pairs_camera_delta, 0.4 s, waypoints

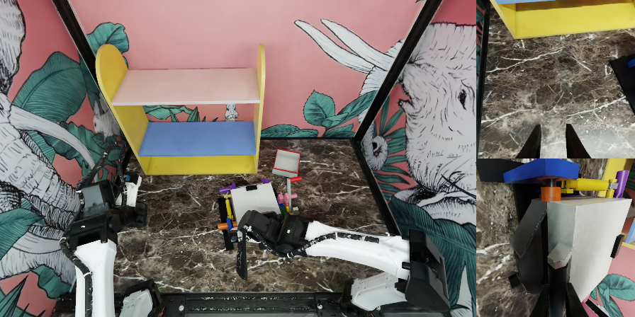R 75 208 765, -12 0 99, -15 -99 -2, 15. L -299 152 727, 6 0 100, 100 7 -6, 23. Camera 878, 0 -64 -77

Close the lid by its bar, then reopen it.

R: position x=+0 y=+1 z=+1 rotation rx=+1.8 ry=-0.1 rz=+0.8 grip=-15 | L: position x=+0 y=+1 z=+0 rotation rx=-0.7 ry=+0.7 rz=+0.4 grip=+1
